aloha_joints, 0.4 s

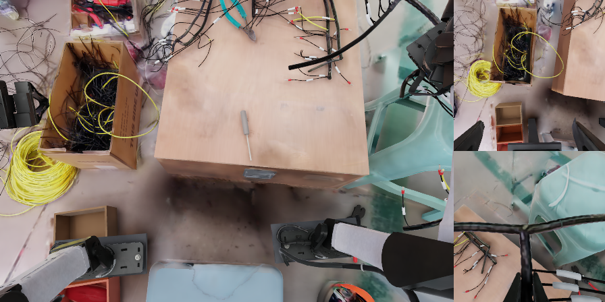R joints -17 83 90 -59 28 37, 326 -449 302, 39 -60 -70, -87 -48 -7, 11. L joints 12 77 98 -84 7 10, 273 309 312, 47 -2 -88, 0 -100 3, 92. Camera 51 -15 731, 28 -5 -96, -7 -100 3
[0.207, 1.339, 1.710, -1.474, 0.131, 0.181, 1.00, -0.291, 1.457, 1.576, -1.036, 0.497, 0.647, 0.12]

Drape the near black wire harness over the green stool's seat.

[0.207, 1.339, 1.710, -1.474, 0.131, 0.181, 1.00, -0.462, 1.593, 1.665, -1.034, 0.507, 0.677, 0.00]
